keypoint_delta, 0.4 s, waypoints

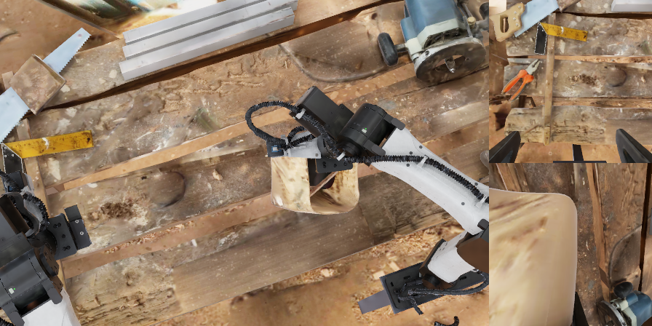R 142 1087 376, -13 95 28, -11 -29 95, 3. L -325 987 196, -16 87 46, 94 -1 34, 94. Camera 1299, 0 95 30, 100 0 0

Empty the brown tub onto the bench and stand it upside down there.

R493483515486488531486486521 L500500500
